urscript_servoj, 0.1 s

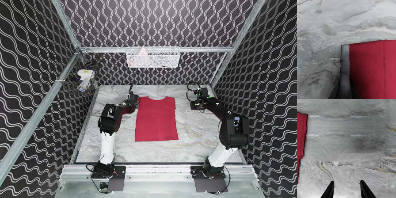R joints 1 102 73 -32 1 1, 436 -296 98, 48 -1 -88, 0 -100 1, 38. L joints -16 125 74 3 -16 -17, 523 201 17, 70 9 -71, 13 -99 -1, 12. Camera -120 58 895, 62 0 -78, 0 -100 0
servoj([0.0240, 1.7751, 1.2682, -0.5519, 0.0214, 0.0207]) # right
rq_move(150) # right
servoj([-0.2751, 2.1769, 1.2952, 0.0503, -0.2817, -0.3035]) # left
rq_move(223) # left

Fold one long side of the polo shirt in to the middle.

rq_move(148) # right
servoj([-0.3091, 2.1092, 1.2970, 0.0231, -0.3239, -0.2458]) # left
rq_move(255) # left
